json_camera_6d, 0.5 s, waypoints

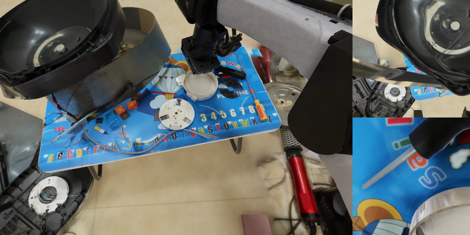R 53 -139 548, -7 27 96, 39 89 -23, 5. L -343 -96 214, 3 1 100, 100 1 -3, 92. Camera 453, -2 -47 -89
{"right": {"position": [0.053, -0.139, 0.548], "rotation": [0.918, -0.358, 0.169, 0.389, 0.893, -0.226], "gripper": 0.005}, "left": {"position": [-0.343, -0.096, 0.214], "rotation": [0.015, -1.000, 0.005, 0.999, 0.015, -0.034], "gripper": 0.092}}

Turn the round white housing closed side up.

{"right": {"position": [0.051, -0.151, 0.532], "rotation": [0.919, -0.355, 0.174, 0.385, 0.902, -0.195], "gripper": 0.001}, "left": {"position": [-0.343, -0.096, 0.214], "rotation": [0.016, -1.000, 0.004, 0.999, 0.016, -0.034], "gripper": 0.092}}
